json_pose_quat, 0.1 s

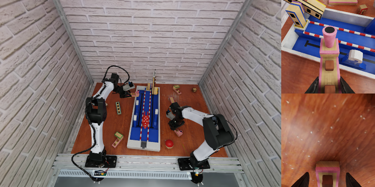R 248 -219 20, -2 -1 -100, 51 -86 -1, 55. L 472 143 144, 16 -70 -70, -98 -22 0, 31. Camera -118 50 890, 63 1 -78, 2 -100 1
{"right": {"position": [0.248, -0.219, 0.020], "rotation": [0.000, 0.965, 0.263, -0.012], "gripper": 0.055}, "left": {"position": [0.472, 0.143, 0.144], "rotation": [0.243, 0.719, -0.576, 0.302], "gripper": 0.031}}

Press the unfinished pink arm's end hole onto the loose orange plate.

{"right": {"position": [0.250, -0.219, 0.017], "rotation": [0.000, 0.965, 0.263, -0.007]}, "left": {"gripper": 0.000}}
